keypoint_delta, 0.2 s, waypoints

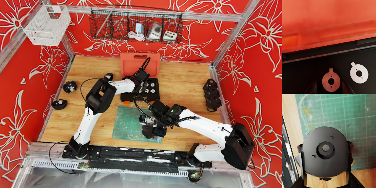R 99 802 282, -25 97 5, 21 0 98, 59. L 14 874 635, 10 78 62, 98 2 -17, 36. Camera 897, 2 84 54, 100 -2 0

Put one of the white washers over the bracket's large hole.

R502506500507502513505501490 L502508502510496502501499504
